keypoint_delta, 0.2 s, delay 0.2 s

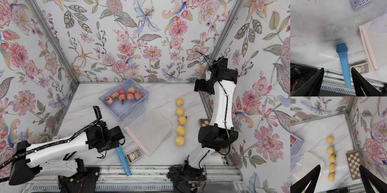R 344 563 513, 10 88 46, 98 0 -22, 92. L -198 758 271, -3 96 29, 95 -6 30, 65. Camera 880, 0 77 64, 100 0 0

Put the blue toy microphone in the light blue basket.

R500500500496500501504500499 L508495493489498507501498500
